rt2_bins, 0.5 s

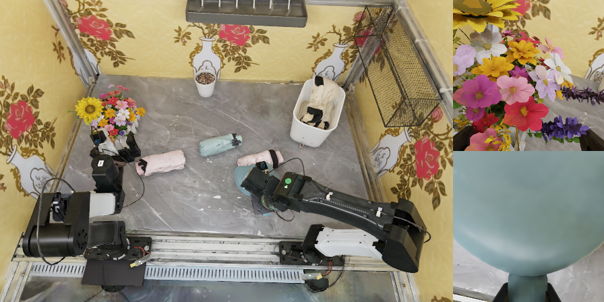R 134 -147 95, 30 7 -95, 24 -97 1, 28. L 322 341 144, 98 17 -11, 19 -96 20, 91. Camera -191 -14 927, 52 -1 -85, 2 -100 3

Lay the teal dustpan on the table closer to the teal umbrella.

0 123 175 128 128 127 164 255 128 128 128 128 128 128 0
